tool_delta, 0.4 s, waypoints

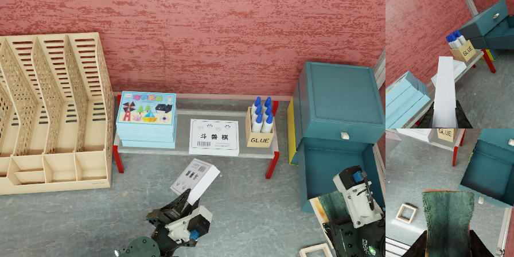R 283 639 243, -16 82 55, 95 -2 30, 47. L 11 728 336, 48 -1 88, 72 58 -39, 23. Camera 925, 2 82 58, 100 -2 0

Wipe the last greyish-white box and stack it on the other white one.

R497497500502499502495 L506513525509479599477
